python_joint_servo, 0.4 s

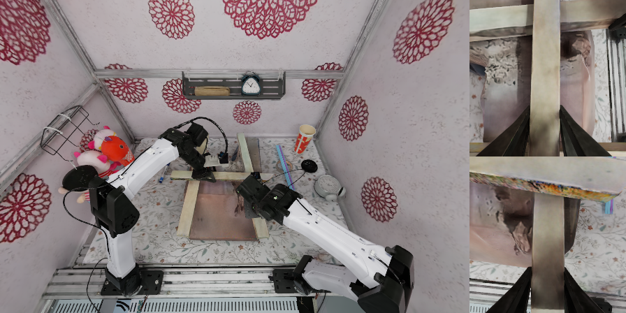R joints 45 72 63 -65 15 38, 216 -144 176, 41 3 -91, 10 -100 1, 44. L joints -30 117 113 -71 26 59, 343 22 190, -3 -48 -88, -100 4 1, 38. Camera -59 -61 796, 64 -1 -77, -1 -100 0
right.servo_j([0.780, 1.260, 1.098, -1.135, 0.254, 0.667])
right.gripper.move(0.044)
left.servo_j([-0.517, 2.046, 1.972, -1.246, 0.453, 1.025])
left.gripper.move(0.038)

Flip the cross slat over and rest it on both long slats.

right.servo_j([0.870, 1.362, 1.179, -1.187, 0.322, 0.902])
right.gripper.move(0.034)
left.servo_j([-0.517, 2.045, 1.971, -1.243, 0.453, 1.025])
left.gripper.move(0.028)
